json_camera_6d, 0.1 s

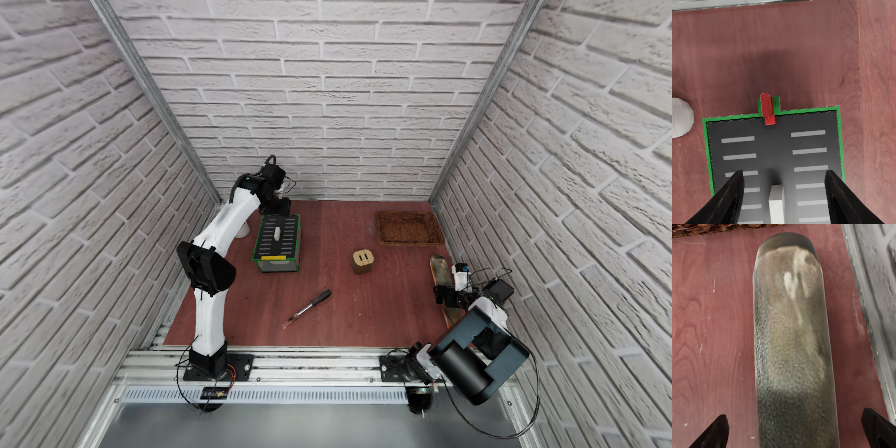R 424 250 774, 2 1 100, 100 6 -2, 95. L -225 -48 824, -2 24 97, 100 7 0, 61. Camera 810, 1 -62 -78
{"right": {"position": [0.424, 0.250, 0.774], "rotation": [0.063, -0.998, 0.013, 0.998, 0.063, -0.017], "gripper": 0.095}, "left": {"position": [-0.225, -0.048, 0.824], "rotation": [0.067, -0.969, 0.236, 0.998, 0.070, 0.001], "gripper": 0.061}}

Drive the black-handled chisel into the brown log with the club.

{"right": {"position": [0.426, 0.250, 0.789], "rotation": [0.057, -0.998, -0.014, 0.998, 0.057, -0.021], "gripper": 0.094}, "left": {"position": [-0.206, -0.025, 0.783], "rotation": [0.186, -0.950, 0.250, 0.982, 0.170, -0.083], "gripper": 0.062}}
